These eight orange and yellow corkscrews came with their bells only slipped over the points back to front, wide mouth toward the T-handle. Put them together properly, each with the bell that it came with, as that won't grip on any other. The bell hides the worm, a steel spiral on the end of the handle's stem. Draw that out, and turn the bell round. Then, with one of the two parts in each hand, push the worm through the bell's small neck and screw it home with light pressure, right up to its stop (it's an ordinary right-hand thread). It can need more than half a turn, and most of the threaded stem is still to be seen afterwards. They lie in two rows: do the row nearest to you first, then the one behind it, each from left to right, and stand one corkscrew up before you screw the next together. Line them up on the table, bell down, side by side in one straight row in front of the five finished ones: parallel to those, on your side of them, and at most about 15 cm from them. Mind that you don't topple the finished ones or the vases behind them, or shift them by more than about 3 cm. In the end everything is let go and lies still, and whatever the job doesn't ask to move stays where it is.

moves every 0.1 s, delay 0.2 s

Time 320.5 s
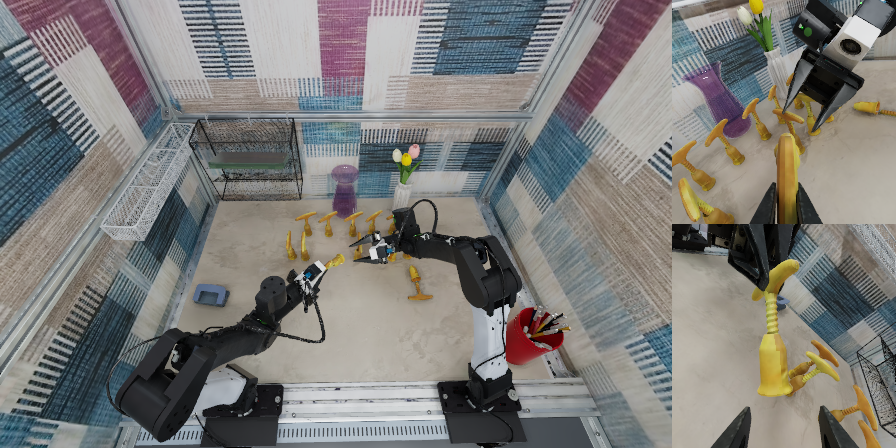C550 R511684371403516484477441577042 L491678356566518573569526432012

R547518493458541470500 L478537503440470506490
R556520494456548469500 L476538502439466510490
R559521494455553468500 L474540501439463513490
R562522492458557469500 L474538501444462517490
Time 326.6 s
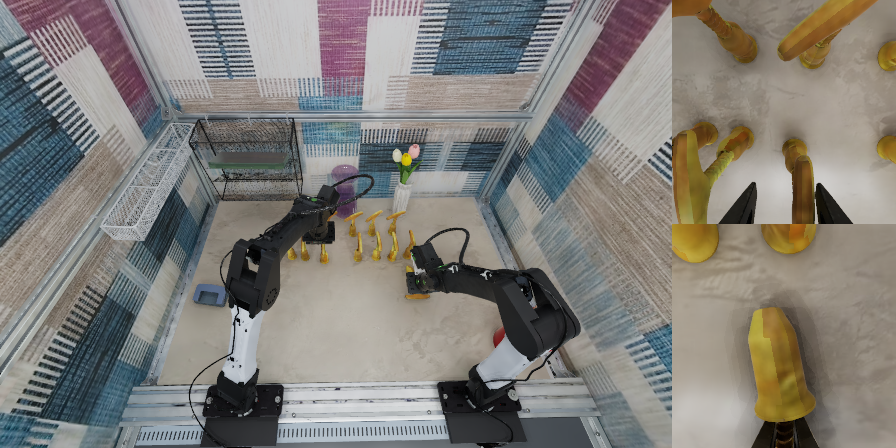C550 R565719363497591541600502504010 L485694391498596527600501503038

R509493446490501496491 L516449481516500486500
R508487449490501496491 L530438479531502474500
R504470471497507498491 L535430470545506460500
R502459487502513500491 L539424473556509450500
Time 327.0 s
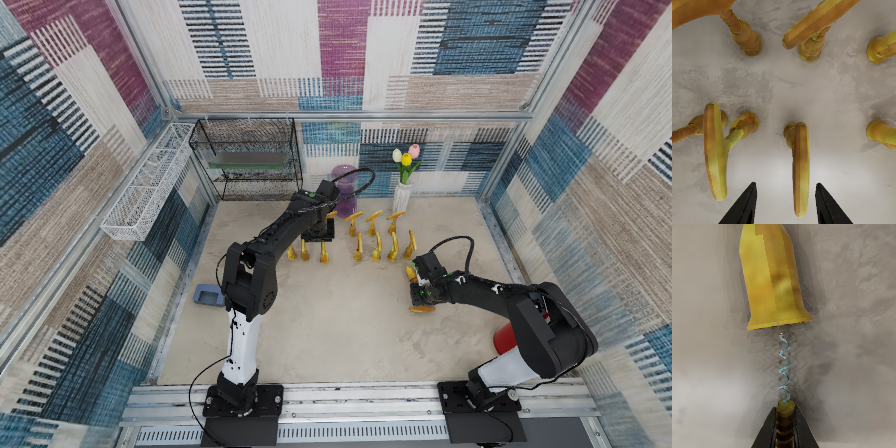C550 R566717350498594533600500505010 L485686384503595532600496502038

R486449507511521506491 L534424469563513445500
R471441524519528511491 L531422464568516442500
R455444529523533518492 L525433454567519445500
R448449530525538524491 L519439441567521446500
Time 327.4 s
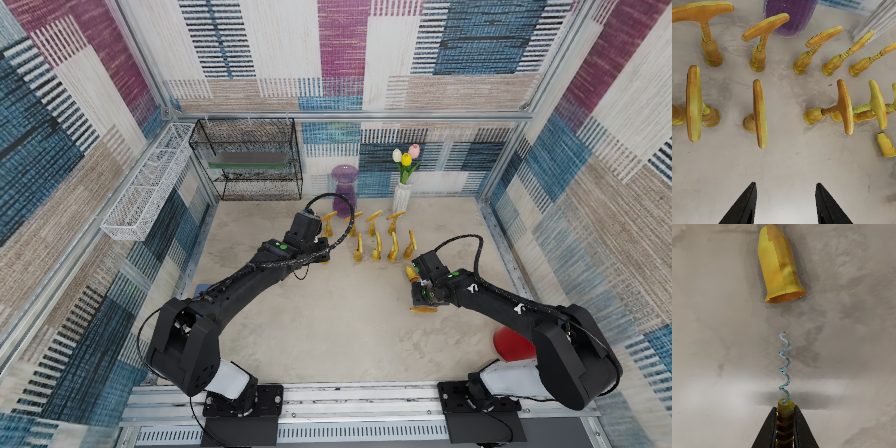C550 R561704349499592540600504493010 L490676370538565565591461486038

R440452531525540532491 L514464443553519457500
R433451535525541538491 L510488446541517466500
R431449537524540544491 L506486453532514474500
R430445537523538548491 L504478465526511480500
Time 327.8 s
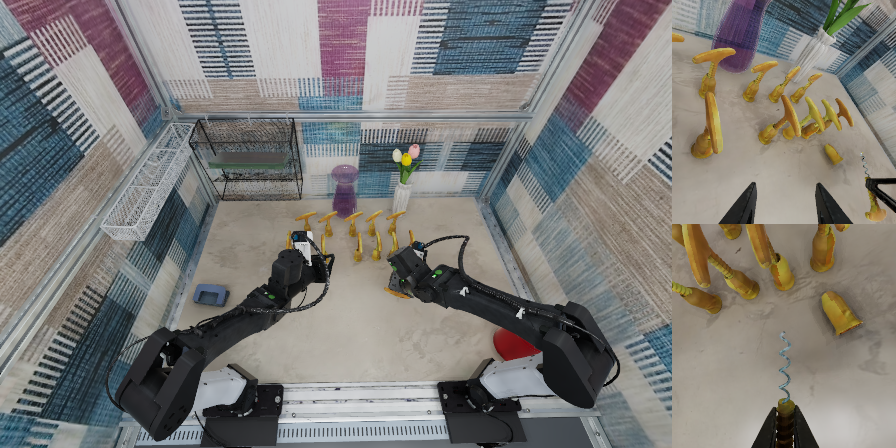C550 R541691356494580560590531468010 L494677361559530575575446463038

R434449529519532547491 L505465480521508484500
R436453522516526545491 L507454494518505486500
R445463511511517535491 L505463495513504490500
R452471503508510527491 L503475494509503493500
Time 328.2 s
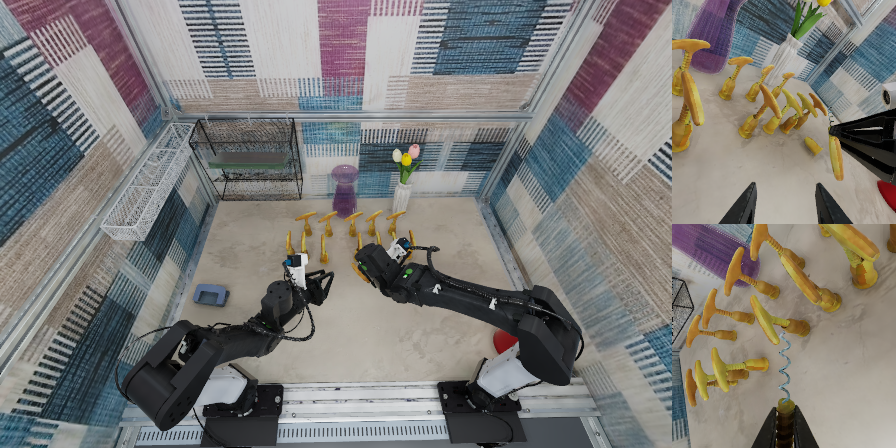C550 R519680364484563576558568455010 L494678354567512574566444450038

R468479499506505518491 L503481494506503494500
R480484497505503511491 L502484494505502495500
R490487500504503507491 L501489495504502497500
R495489502504503505491 L500495496
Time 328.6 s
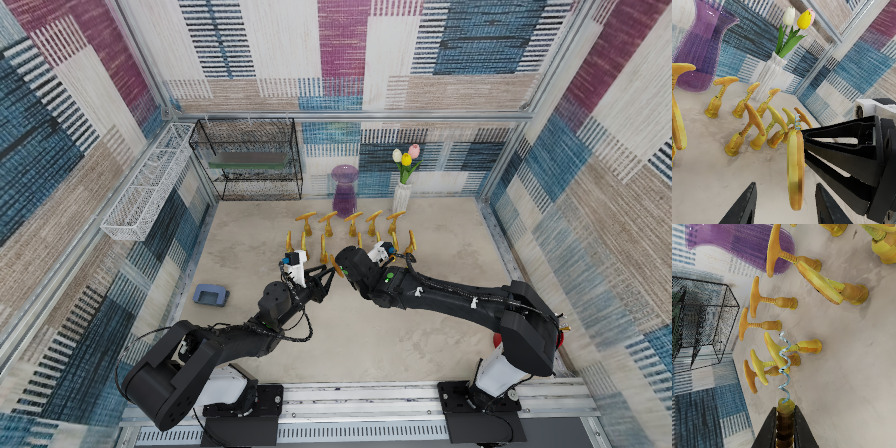C550 R506676363476556579541580456010 L495673354568505573562443446038

R497490503503503504491 L500501498
R497490504503503503491 L499503499
R497491503503503503491 L499503500
R497491503503502503491 L499503501
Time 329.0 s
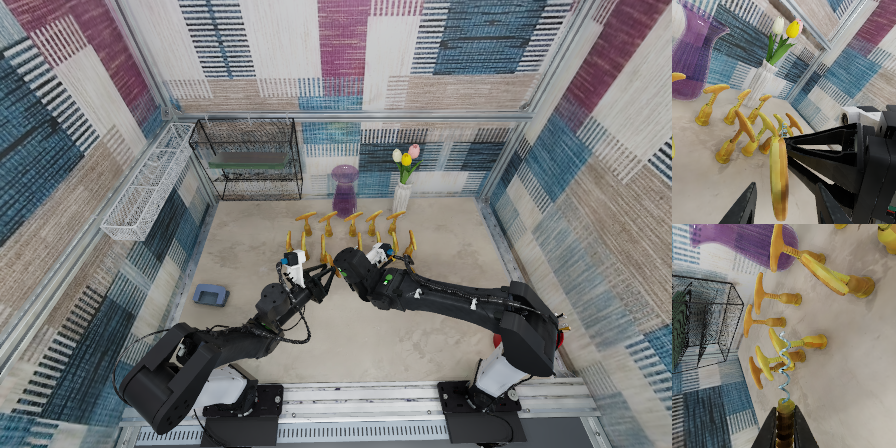C550 R506675363476555580540581456010 L495671353569501572560444443038

R498493502503502502491 L500502501
R499495502 L500502501
R499496502 L500502501
R499498501 L499502501
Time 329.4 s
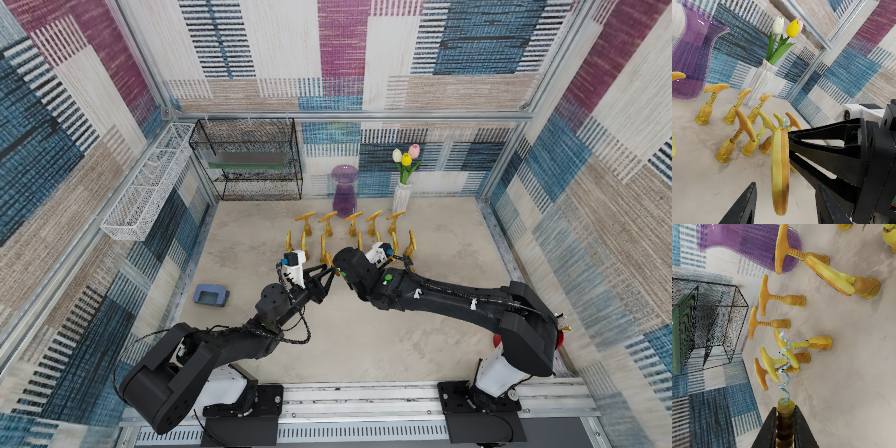C550 R505674363476553581537582457010 L495671352569502572560444443038

hold
L500502501
hold
hold
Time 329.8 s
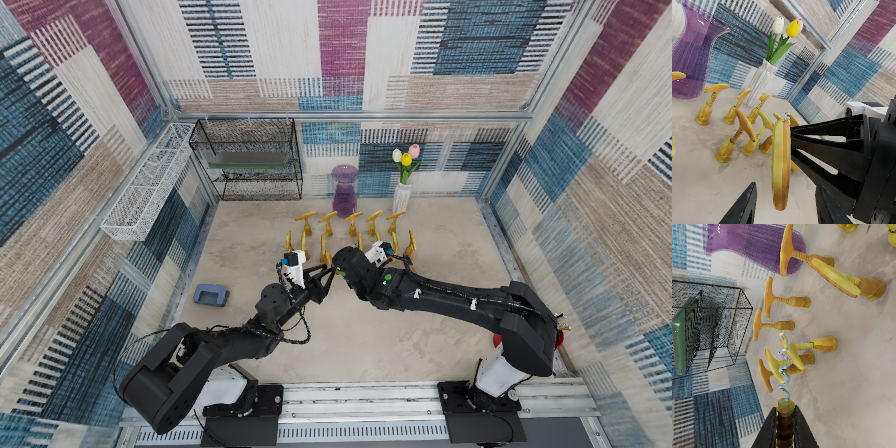C550 R505673364476552582537583458010 L495671352569502572560444443038

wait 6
R497500497500499500491
R495500494500498500491
R491500490500496500491
R490500487500496500491
R490500488500496500491
R491501489500496500491
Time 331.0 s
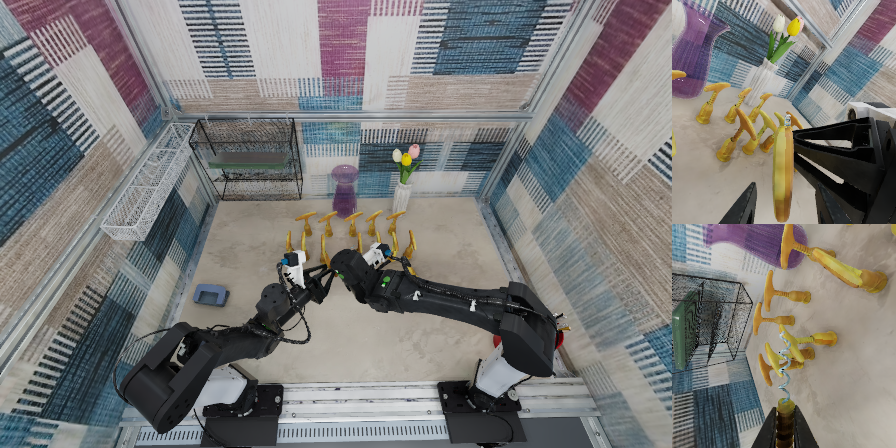C550 R503673362474552582538583459010 L495672352569502572560444443038

R496501495 L500499500500500500462
R497501496 L500499500500500499462
R498501498 L500498500500500499484
R499501498 L500499500500500500489
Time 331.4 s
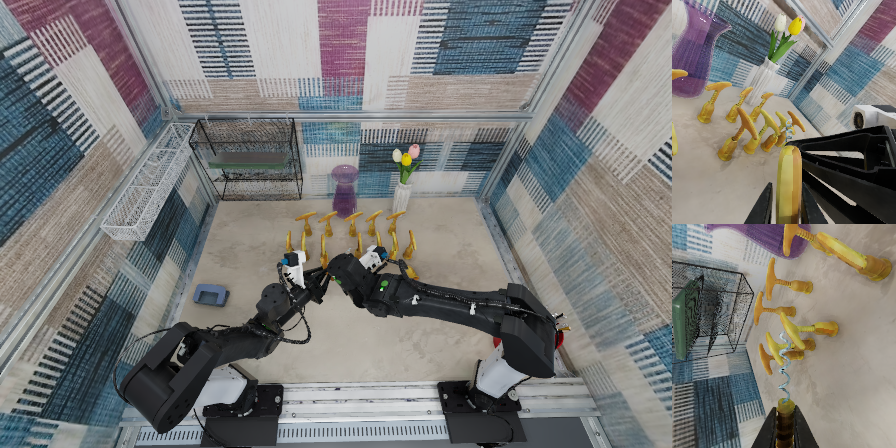C550 R501673359472552581539583460010 L495672352570502572560444443012

R499501498 L500499500500500500489
R499501498 L500499500500500499489
R499501498499499500527
R499501498499499500527
R499501498499499500520
hold
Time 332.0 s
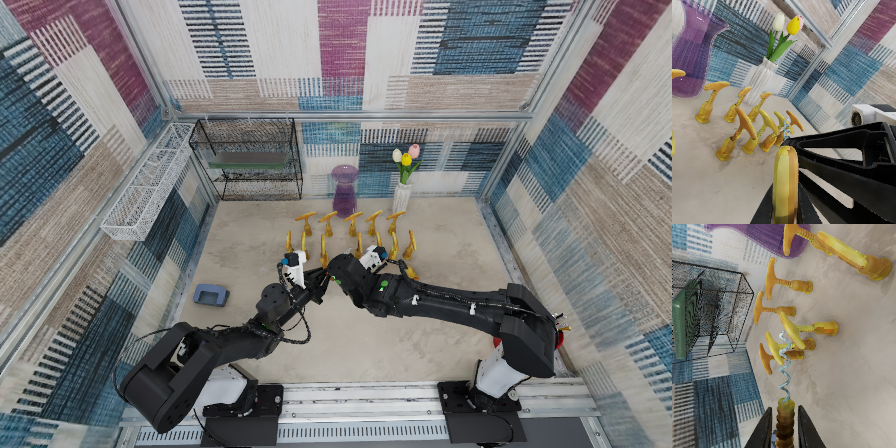C550 R500673359471552581539583460035 L495672352570502572560444443012

hold
hold
R510494487501498496500
R518489474501497493500
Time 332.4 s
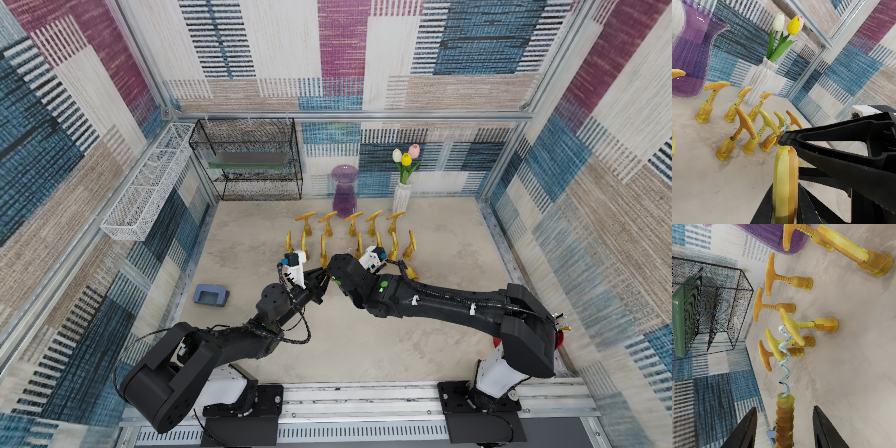C550 R500673358471552580539583460035 L495672352570503572560444443012

R527494477503492486500
R534498488506489481500
R545515504508485473519
R551529511508481467519
